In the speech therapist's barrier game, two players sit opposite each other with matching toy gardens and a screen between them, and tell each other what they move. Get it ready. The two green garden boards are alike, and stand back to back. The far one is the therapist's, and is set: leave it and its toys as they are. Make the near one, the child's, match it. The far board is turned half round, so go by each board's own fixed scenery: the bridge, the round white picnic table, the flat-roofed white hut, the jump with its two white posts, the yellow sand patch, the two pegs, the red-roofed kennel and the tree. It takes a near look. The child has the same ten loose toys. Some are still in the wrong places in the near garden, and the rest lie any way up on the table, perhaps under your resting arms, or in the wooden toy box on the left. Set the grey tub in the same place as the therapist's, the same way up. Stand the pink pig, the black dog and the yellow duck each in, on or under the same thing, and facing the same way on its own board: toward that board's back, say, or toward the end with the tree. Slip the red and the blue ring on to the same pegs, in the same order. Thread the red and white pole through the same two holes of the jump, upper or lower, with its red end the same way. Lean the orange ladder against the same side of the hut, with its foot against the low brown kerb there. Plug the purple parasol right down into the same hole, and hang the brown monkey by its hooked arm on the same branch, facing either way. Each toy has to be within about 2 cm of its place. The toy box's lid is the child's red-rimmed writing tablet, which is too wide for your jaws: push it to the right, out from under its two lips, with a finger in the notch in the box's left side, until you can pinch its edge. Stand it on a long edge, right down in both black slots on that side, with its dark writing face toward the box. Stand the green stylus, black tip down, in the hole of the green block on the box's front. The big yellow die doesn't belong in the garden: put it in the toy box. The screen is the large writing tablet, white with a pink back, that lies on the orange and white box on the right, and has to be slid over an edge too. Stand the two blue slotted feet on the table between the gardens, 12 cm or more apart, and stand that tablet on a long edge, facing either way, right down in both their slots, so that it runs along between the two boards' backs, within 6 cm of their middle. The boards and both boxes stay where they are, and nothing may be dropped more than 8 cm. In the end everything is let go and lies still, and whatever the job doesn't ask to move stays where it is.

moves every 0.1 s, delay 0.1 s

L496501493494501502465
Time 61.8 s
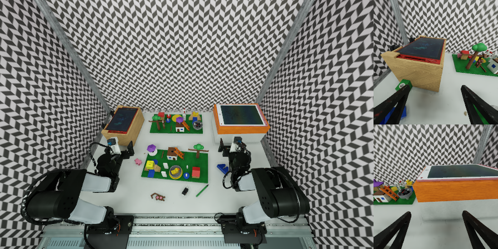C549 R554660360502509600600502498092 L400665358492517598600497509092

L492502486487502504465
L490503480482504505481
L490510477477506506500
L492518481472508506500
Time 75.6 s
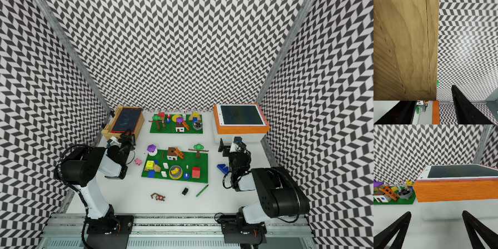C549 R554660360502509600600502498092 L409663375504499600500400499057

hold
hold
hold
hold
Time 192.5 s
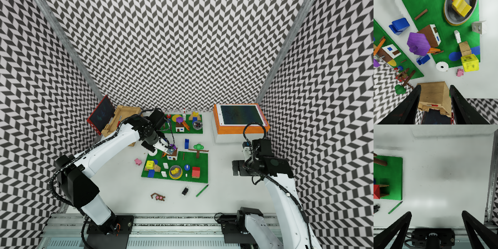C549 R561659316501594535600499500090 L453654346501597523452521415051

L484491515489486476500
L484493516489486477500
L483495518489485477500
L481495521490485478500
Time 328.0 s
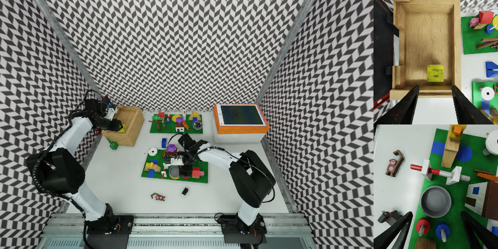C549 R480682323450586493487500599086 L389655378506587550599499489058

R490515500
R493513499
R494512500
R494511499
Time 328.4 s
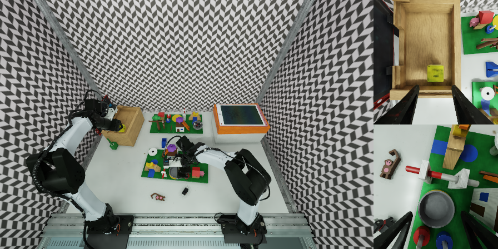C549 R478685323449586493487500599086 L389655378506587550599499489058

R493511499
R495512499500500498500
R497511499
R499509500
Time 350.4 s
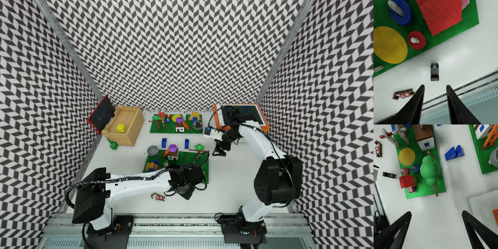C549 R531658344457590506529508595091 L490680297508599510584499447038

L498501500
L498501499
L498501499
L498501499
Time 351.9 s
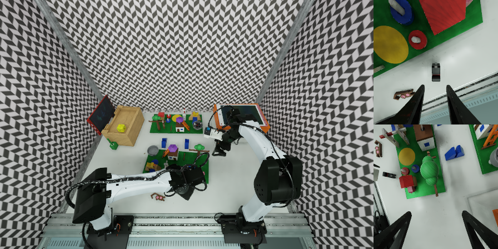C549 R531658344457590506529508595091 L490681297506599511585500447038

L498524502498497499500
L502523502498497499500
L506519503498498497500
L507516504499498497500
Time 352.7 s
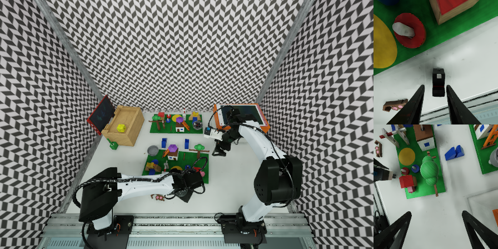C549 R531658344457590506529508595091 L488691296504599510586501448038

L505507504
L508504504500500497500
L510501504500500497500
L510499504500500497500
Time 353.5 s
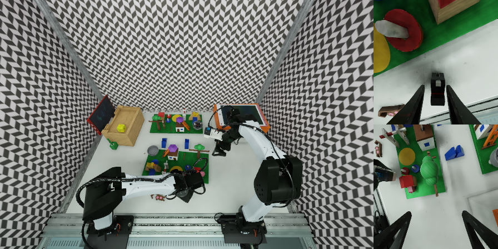C549 R531658344457590506529508595091 L489694296504599510586501448038

L508497504500500497500
L508497503
L506498503
L503500502
hold
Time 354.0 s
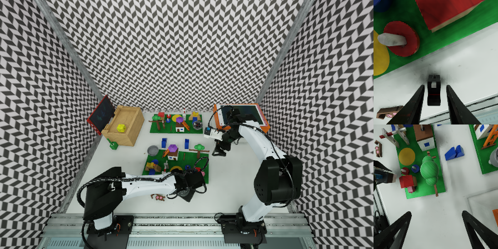C549 R531658344457590506529508595091 L491693297507599510586500449038

hold
hold
hold
L499500499500500500471
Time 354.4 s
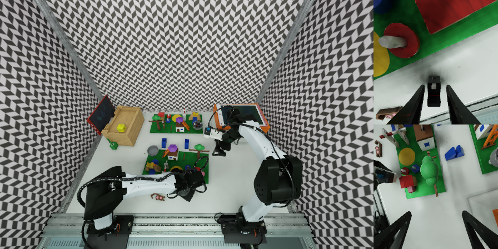C549 R531658344457590506529508595091 L491693297507599510586499449038

L499500499500500500471
L499500499500500500484
L499500499500500500491
L499500499500500500491
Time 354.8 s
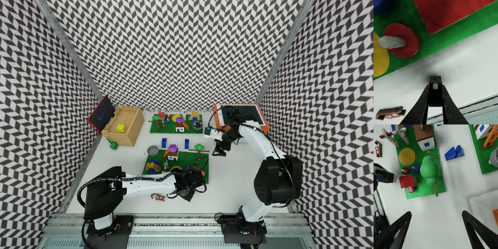C549 R531658344457590506529508595091 L491693297507599510586499449019

L499500499500500500490
L496482500500499501490
L493464500500498502490
L491450506500492501490
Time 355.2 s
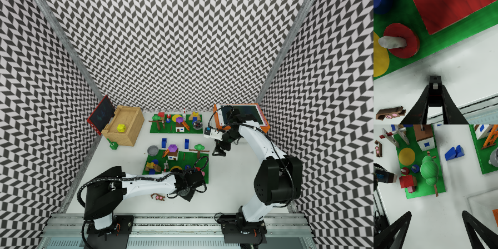C549 R531658344457590506529508595091 L491693297506599509586500449020

L491440512501486499490
L486444518501479498490
L481453521500475499490
L477463522500472500490
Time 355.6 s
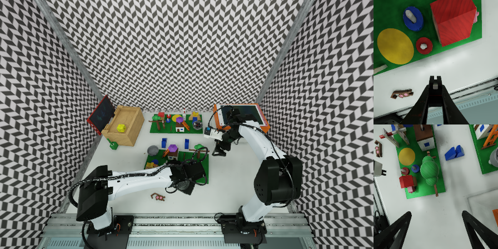C549 R531658344457590506529508595091 L491680301507599510590498457020

L477467523500472499490
L477469524501472498490
L478469525502472498490
L478471526502471498490
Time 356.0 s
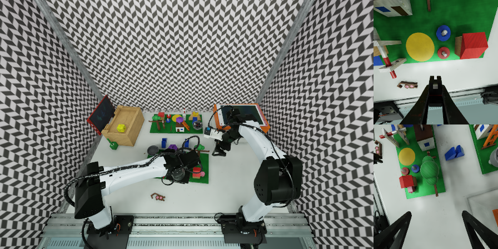C549 R531658344457590506529508595091 L485672308504599510598497482020

L478473527502471498490
L475479527502471499490
L474484527501472500490
L474486527502472500490
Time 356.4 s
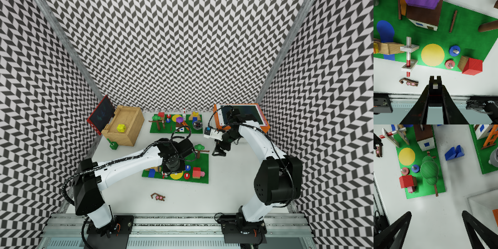C549 R531658344457590506529508595091 L478667317503599511599496513020

L474486528502472500490
L474488528502472500490
L473489528502472500490
L472492528502472501490
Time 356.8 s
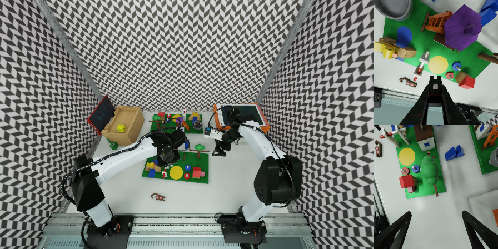C549 R531658344457590506529508595091 L471664326502599512592494540020

L472495527502472501490
L471497526501472502490
L471499526501472502490
L471500525501472502490
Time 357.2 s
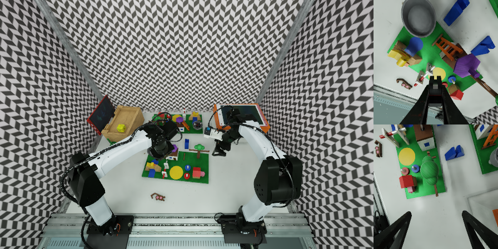C549 R531658344457590506529508595091 L464663333501599512579492560020

L471500525501472502490
L472501524501471502490
L472501524501471502490
L473502524502472501490
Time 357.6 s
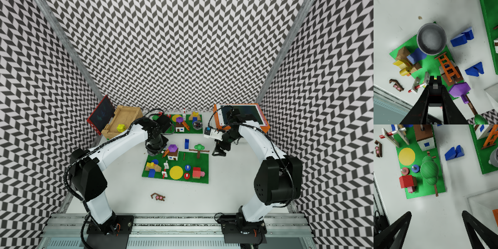C549 R531658344457590506529508595091 L456664341498599512560492580020

L475503525503472501490
L475507520502474501490
L478510516501477502490
L480512511500481503490
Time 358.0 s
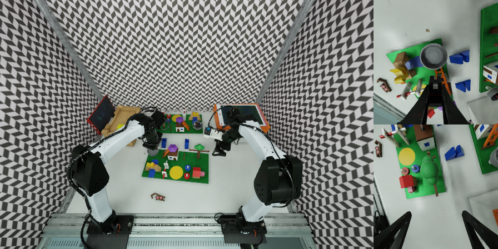C549 R531658344457590506529508595091 L448666349496599511534491594020

L486510506500487503490
L488511504500489503490
L489511502499491503490
L488512502499491503490
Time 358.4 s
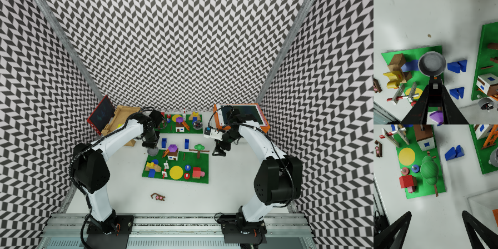C549 R531658344457590506529508595091 L446669351495599511522490597020

L488513502499492503490
L489513501499493504490
L490513501499493504490
L490512501499493503490
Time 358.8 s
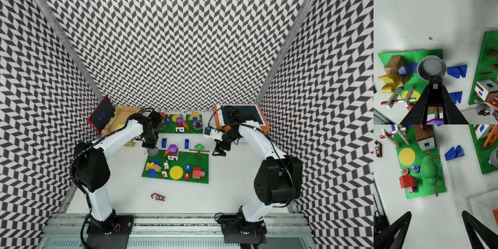C549 R531658344457590506529508595091 L444671352494599511516490598020

L490510500499494503490
L491507499499495503490
L493505499499497503490
L494505498499498503490
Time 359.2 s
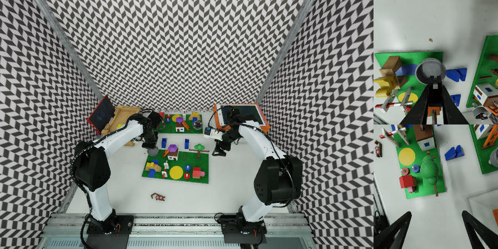C549 R531658344457590506529508595091 L443673353494599511512490599020

L493505497498498504490
L493505497498498504490
L494504497498498503490
L495502497498499503490
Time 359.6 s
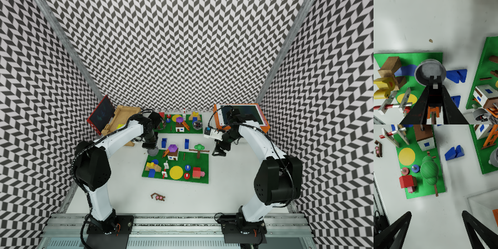C549 R531658344457590506529508595091 L443674353493599510511490599020

L496501497
L497500498
hold
hold
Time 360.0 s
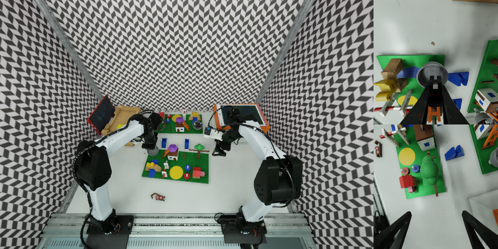C549 R531658344457590506529508595091 L441674352490599509510492599020

hold
L501499501
L501499502
L501499502
L501499502
L502498502
L502498501
L501498501
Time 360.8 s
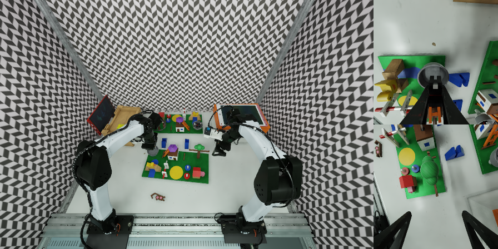C549 R531658344457590506529508595091 L441675352490599508510493599020

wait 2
L501505500499500500490
L500510499498500501490
L500513499497500501490
L500514498496500501490
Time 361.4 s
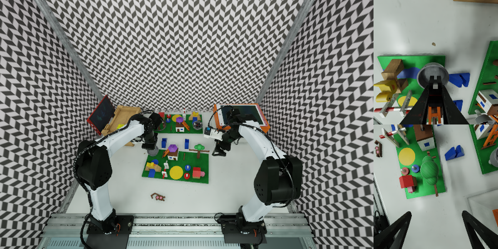C549 R531658344457590506529508595091 L441675352489599507510494599020

L500513498497500501490
L500511499497500501490
L500510499
L500510498497500501490
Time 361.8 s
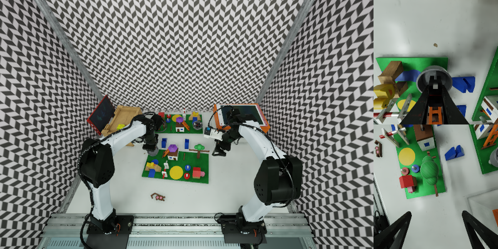C549 R531658344457590506529508595091 L441679352488599504510497599020

L500509499
L500509499
L500506499
L500504499
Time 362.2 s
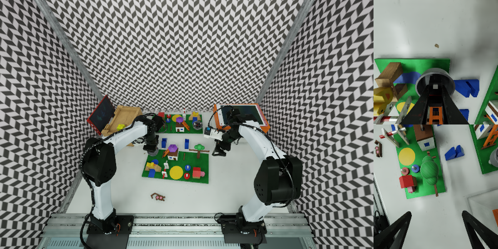C549 R531658344457590506529508595091 L441681351487599502510499599020

L500504499
L500504498
L500504498
L500504498
L500504498
L499504497
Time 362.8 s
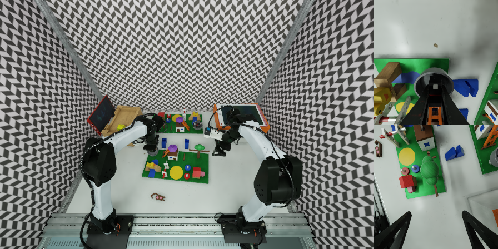C549 R531658344457590506529508595091 L441681352487599503510498599020

L499503498
L500502498
hold
hold
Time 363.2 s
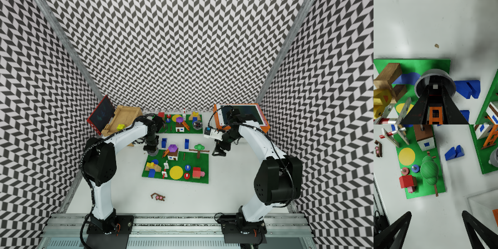C549 R531658344457590506529508595091 L441682351487599502510499599020

hold
R495490491501494499500 L500500500499500500515
R489479482503488497500 L500500500499500500515
R487473478503485497500 L500500500499500500512
R482466474506481497500 L504485498
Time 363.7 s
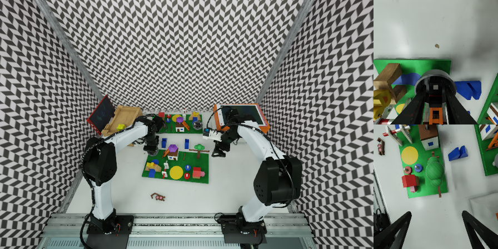C549 R528657341458591503524508597091 L441682351487599502510500599033

R480466471508479498500 L507471496500501499500
R475474468507476498500 L508465497
R473479469507475498500 L507465495
R470490476506475498500 L505467493500503500500
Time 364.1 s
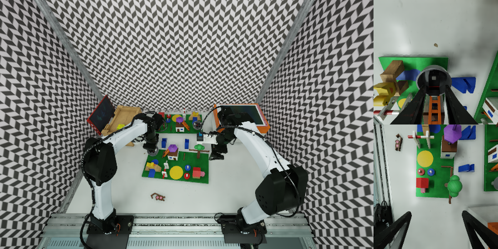C549 R521649333459591500502501600091 L441677352487599501510500599033

R468498481506475497500 L504468492500504500500
R466503482505475497500 L500467493500507500500
R465507484505476497500 L494466494501510500500
R476506492504483498500 L494472494501509499500
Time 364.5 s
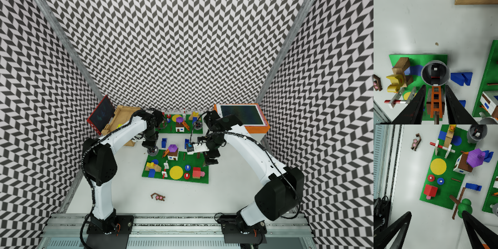C549 R509649325462592494475497597091 L441671351486599500513502599033

R476509494504484498500 L487473493503514499500
R473511493504483498500 L480472494505518499500
R474511494503485499500 L480475495505517499500
R470513491503484498500 L477478496506519499500
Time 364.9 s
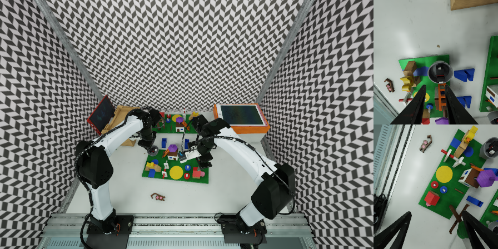C549 R503652321465593490460495592091 L439667349486599500523503597033

R470515491503484498500 L476483497506521500500
R472514492503485498500 L477487497506520500500
R469516489502484498500 L477485502509521501500
R469516489503483498500 L477484505511522501500
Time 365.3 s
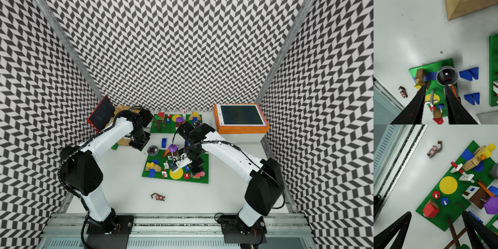C549 R492658315471594484443497582091 L430664346488599503540502592033

R470515489503484499500 L479484506511522501500
R469516486502483499500 L477484505511521502500
R468516486502483498500 L476485503511521503500
R469515488502484498500 L478486501510519504500
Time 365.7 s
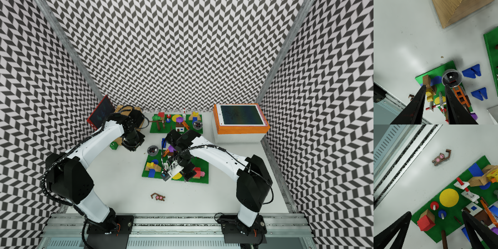C549 R483663309477595480430498571091 L423663345490599510556497583033

R469516485502483498500 L478488501508518505500
R470517482501482497500 L478490500507518505500
R474515484501484497500 L480493500506516505500
R471516484502484498500 L486492502506511504500
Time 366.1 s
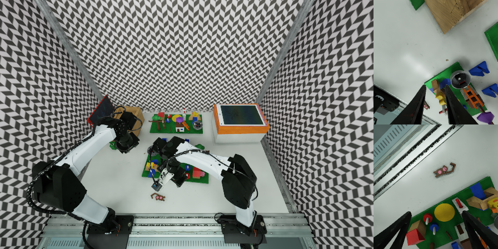C549 R474668304482596478419499559091 L417662343489598514567497574033

R472516486502484499500 L493490505507507503500
R471514488503485499500 L497490507507505502500
R477512492502488500500 L498490506507503502500
R484512493501491499500 L498489505507502501500
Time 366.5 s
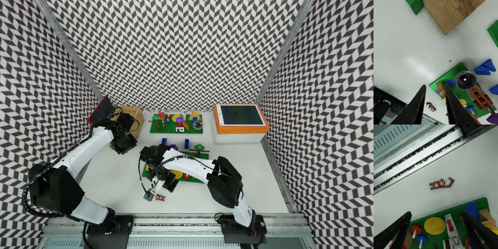C549 R464674297487596477410499544091 L414663342488598514573499568033

R489512494500493499500 L497489505506501501500
R490513494500493499500 L498490504505501501500
R491513493500493499500 L499494504503500501500
R492511495500494499500 L499498503
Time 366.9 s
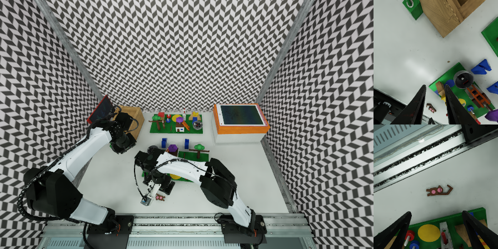C549 R460677295490597476407499537091 L414661343488597519574496567033

R492509497500495500500 L500499502
R492508498500496500500
R493508497500496500500
R492509496499496500500
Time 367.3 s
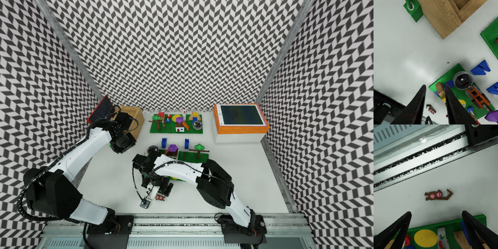C549 R459679293491597476406500534091 L413660343487597520574496567033

R494507497499497499500
R495505498
R497503499
R499502499
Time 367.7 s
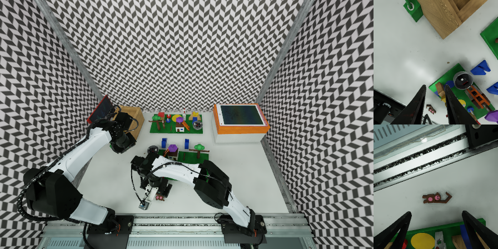C549 R457681292491597475405500532091 L413660343487597520574496567033

R499503499
R499503499
R500502499
R501502498
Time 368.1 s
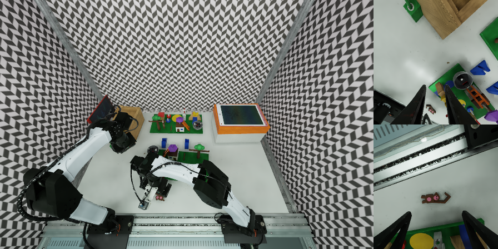C549 R456681293491597475405499531091 L413660343487597520574496567033

R502500498
R502500499
hold
hold
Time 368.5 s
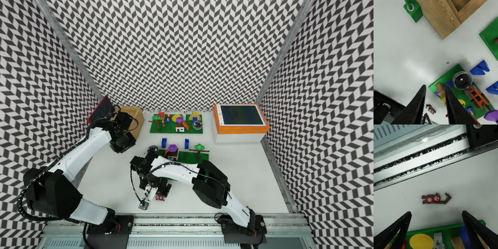C549 R457681292492597475405500531091 L414660343487597520574496567033

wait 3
R500511498
R501520496
R501526495
R500526494
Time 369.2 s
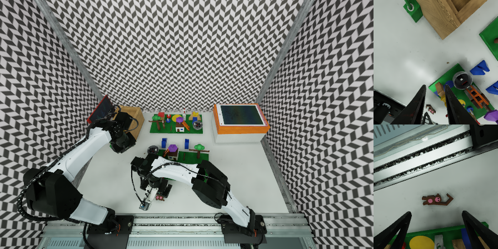C549 R457683292493597475405501531091 L414660343487597520574496567033

R497522495500501501500
R497519496
R498514497
R498513497
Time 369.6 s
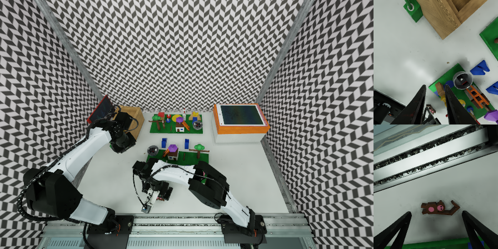C549 R458690290494596474404502529091 L413660343487597520574496567033

R498512497
R499513496
R497511496500501500500
R495507498500500501500
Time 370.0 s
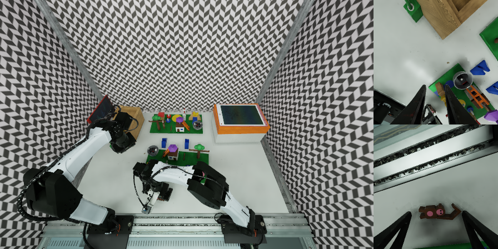C549 R457692290493597475404501529091 L413660343487597520574496567033

R495505499
R495502500
R494500500
R494500500
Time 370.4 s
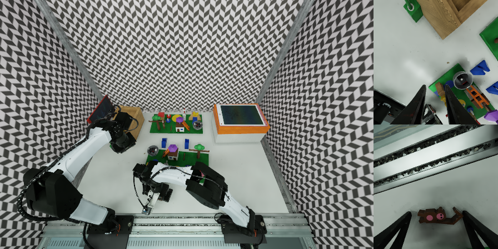C549 R457693290494596474404502529091 L413660343487597520574496567033

R495501501
R495500500
R497500500
hold
hold
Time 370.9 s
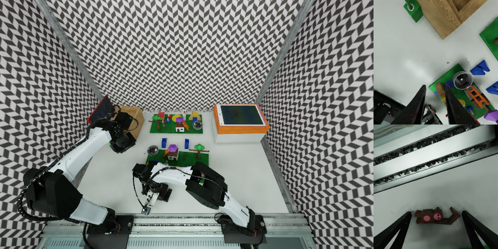C549 R456693290493597475404500529091 L413660343487597520574496567033

hold
hold
hold
R501500500500500500476 L500500500500500500494
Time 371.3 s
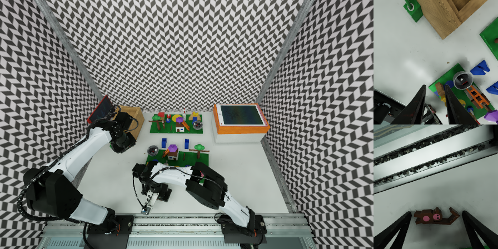C549 R456693290492596475404500529091 L413660343487597520574496567033

R501500500500500500476 L500500500500500500494
R501500500500500500486
R501500500500500500491
R501500500500500500491
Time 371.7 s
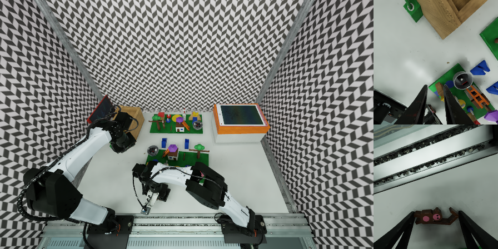C549 R456693290492596475404500529077 L413660343487597520574496567028

R501500500500499500491
R503485499498501500490
R505471498497502500490
R505468498496503500490
R499458504496506508490
R494451508496508515490
R495450513495511521490
